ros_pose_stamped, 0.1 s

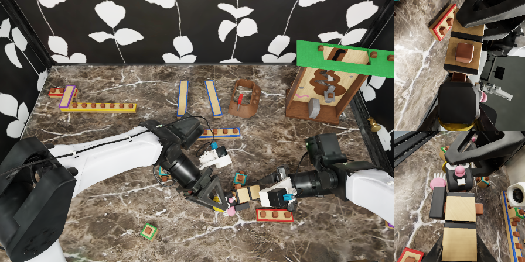R 209 -133 97, 3 86 -50, 89 21 41, 31. L 170 -38 118, -53 -69 -49, -26 -42 87, 39. Camera 1 5 712, 53 1 -85, 0 -100 -1
right_pose: {position: {x: 0.2088, y: -0.1327, z: 0.0972}, orientation: {x: -0.458, y: -0.736, z: -0.433, w: 0.247}}
right_gripper: {position: 0.0311}
left_pose: {position: {x: 0.1697, y: -0.0381, z: 0.1177}, orientation: {x: 0.824, y: -0.258, z: -0.173, w: 0.473}}
left_gripper: {position: 0.0388}

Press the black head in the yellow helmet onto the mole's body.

right_pose: {position: {x: 0.2009, y: -0.1297, z: 0.0996}, orientation: {x: -0.455, y: -0.731, z: -0.434, w: 0.265}}
right_gripper: {position: 0.0000}
left_pose: {position: {x: 0.1805, y: -0.0382, z: 0.1129}, orientation: {x: 0.822, y: -0.284, z: -0.162, w: 0.465}}
left_gripper: {position: 0.0000}
